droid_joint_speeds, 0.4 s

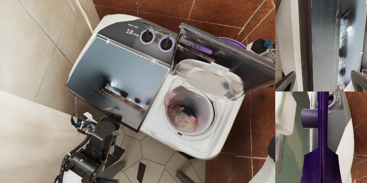R joints -18 140 139 -90 -43 -86, 479 -265 555, 20 65 -74, 93 -36 -6, 4. L joints -20 60 16 -2 -16 -90, 269 181 457, 73 2 -69, 67 -25 70, 93. Camera 186 25 1102, 29 11 -95, 15 -99 -7

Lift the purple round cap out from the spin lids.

[0.00, 0.00, -0.01, 0.01, 0.00, 0.00, 1.00, 0.00, 0.00, 0.00, 0.00, 0.00, 0.00, 0.01]
